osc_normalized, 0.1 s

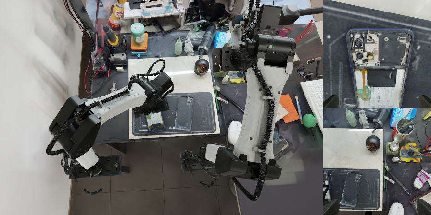R 282 -277 319, 47 -1 -88, 1 -100 2, 94. L 220 -15 51, 5 -3 -100, 16 -99 4, 94. Camera -44 -47 864, 32 -1 -95, -6 -100 -1

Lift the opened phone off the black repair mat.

[0.000, 0.000, 0.000, 0.000, 0.000, 0.000, -1.00, -0.002, 0.002, -0.003, 0.000, 0.000, 0.000, -1.00]
